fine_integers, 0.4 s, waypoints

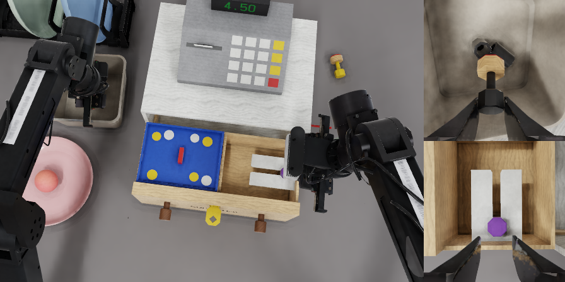R 332 -162 156, 2 34 -94, 100 -7 0, 30. L 492 251 88, 22 0 -97, 97 3 22, 22. Camera 160 5 907, 28 0 -96, 6 -100 2
33186,-16212,15554,-21107,-19638,-3607,3012,49171,25100,8777,20685,21286,2285,2151

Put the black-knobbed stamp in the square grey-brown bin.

33193,-16230,15528,-21091,-19645,-3578,3070,49696,25316,7933,20552,21118,2545,0
